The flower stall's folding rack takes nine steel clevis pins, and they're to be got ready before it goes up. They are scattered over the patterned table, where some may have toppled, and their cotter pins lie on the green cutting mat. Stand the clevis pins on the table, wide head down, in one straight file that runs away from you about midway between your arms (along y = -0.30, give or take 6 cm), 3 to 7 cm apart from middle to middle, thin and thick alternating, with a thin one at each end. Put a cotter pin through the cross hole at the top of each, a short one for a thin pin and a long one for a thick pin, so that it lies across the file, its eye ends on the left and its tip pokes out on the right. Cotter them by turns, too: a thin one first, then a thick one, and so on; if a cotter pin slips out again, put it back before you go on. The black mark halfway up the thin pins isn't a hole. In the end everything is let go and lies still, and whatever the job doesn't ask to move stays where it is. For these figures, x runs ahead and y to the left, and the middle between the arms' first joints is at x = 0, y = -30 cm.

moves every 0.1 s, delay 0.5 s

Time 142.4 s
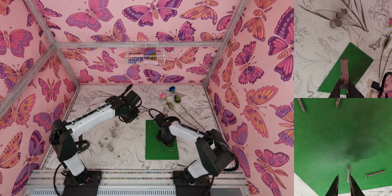C551 R525714331496600500592504462018 L479679360520593530573466559014

R509505491496500494500 L476520486477474508490
R508504492496500495500 L479522486477474506490
R505502494497500497500 L482535488480480506490
R503501497 L485546490482486506490
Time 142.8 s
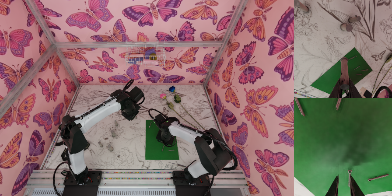C551 R524715332496600502592505461018 L477679362510597522558477578014

L488547489485491506490
L490550493487494505490
L491548496489496505490
L492543498490497504490
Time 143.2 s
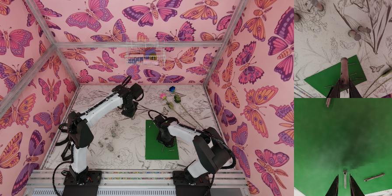C551 R526716330500600499592500461018 L474682365506599512539486591014

L491539498490498505490
L491535497490499505490
L490532495490499505490
L490528494490500505490
